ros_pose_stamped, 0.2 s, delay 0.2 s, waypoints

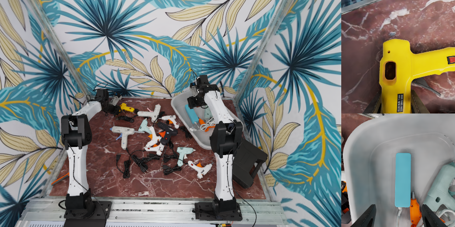R 547 -218 154, 43 14 -89, 32 -95 1, 63. L 599 303 22, 51 -24 -83, -40 -92 1, 34. Camera -65 -66 832, 62 -1 -78, 1 -100 1
right_pose: {position: {x: 0.5469, y: -0.2180, z: 0.1543}, orientation: {x: -0.959, y: -0.159, z: -0.232, w: 0.034}}
right_gripper: {position: 0.0629}
left_pose: {position: {x: 0.5988, y: 0.3028, z: 0.0218}, orientation: {x: 0.936, y: -0.195, z: 0.284, w: 0.067}}
left_gripper: {position: 0.0340}

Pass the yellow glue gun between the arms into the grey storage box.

right_pose: {position: {x: 0.5140, y: -0.1892, z: 0.1968}, orientation: {x: -0.929, y: -0.087, z: -0.302, w: 0.194}}
right_gripper: {position: 0.0632}
left_pose: {position: {x: 0.5563, y: 0.2751, z: 0.0941}, orientation: {x: 0.959, y: -0.066, z: 0.229, w: 0.155}}
left_gripper: {position: 0.0000}
